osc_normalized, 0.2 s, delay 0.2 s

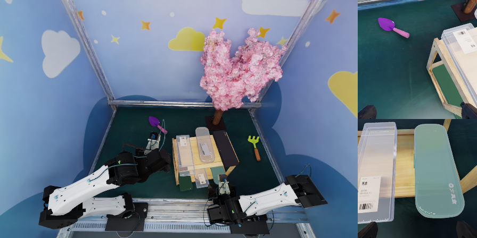R 108 -165 75, 78 6 -62, 9 -100 2, 90. L 177 149 302, 73 -12 -68, -18 -98 -1, 91. Camera -123 57 899, 64 -1 -77, 1 -100 2

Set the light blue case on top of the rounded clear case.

[0.033, -0.008, -0.039, 0.049, 0.008, 0.022, -0.96, 0.000, 0.000, 0.000, 0.000, 0.000, 0.000, -0.99]
